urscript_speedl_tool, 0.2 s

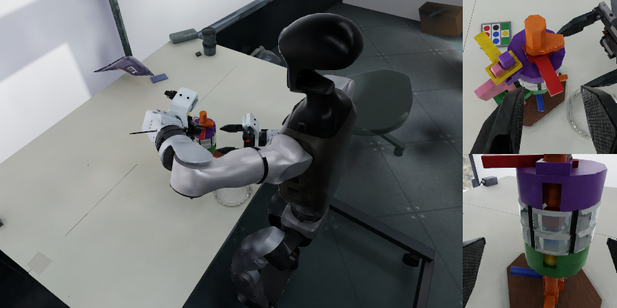R -27 680 619, -100 5 8, 8 4 100, 83. L -95 576 572, 33 69 64, 89 0 -46, 39. Camera 825, 0 77 64, 100 0 0

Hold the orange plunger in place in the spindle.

speedl(in_tool([-0.001, 0.000, 0.002, 0.01, 0.00, -0.01]), a=5) # right
rq_move(0) # right
speedl(in_tool([0.033, -0.017, 0.036, 0.19, -0.08, -0.12]), a=5) # left
rq_move(132) # left
